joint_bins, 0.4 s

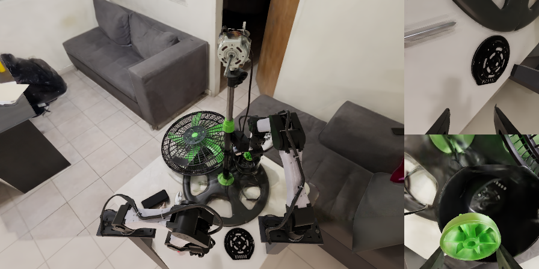R joints 11 143 91 -36 0 -93, 431 -225 200, 4 3 -100, 97 25 4, 56. L joints -100 152 32 60 -15 -114, -11 1 121, 18 -54 -83, 25 -79 56, 47. Camera -247 -6 1200, 63 5 -78, 4 -100 -3

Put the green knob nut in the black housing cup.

136 137 139 124 132 138 137 128 128 128 128 128 128 130
